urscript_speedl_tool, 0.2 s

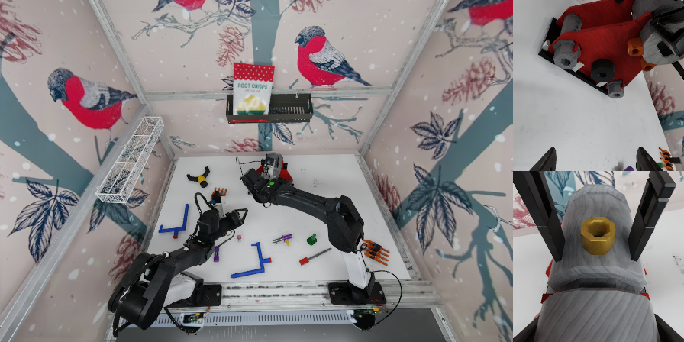R 44 707 551, 21 51 83, 97 0 -25, 78. L -85 774 415, 60 35 72, 64 -75 -16, 60. Camera 897, -2 77 64, 100 2 0

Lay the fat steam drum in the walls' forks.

speedl(in_tool([0.001, 0.000, -0.005, -0.02, 0.02, 0.01]), a=5) # right
rq_move(78) # right
speedl(in_tool([0.000, 0.000, 0.000, 0.00, 0.00, 0.00]), a=5) # left
rq_move(90) # left
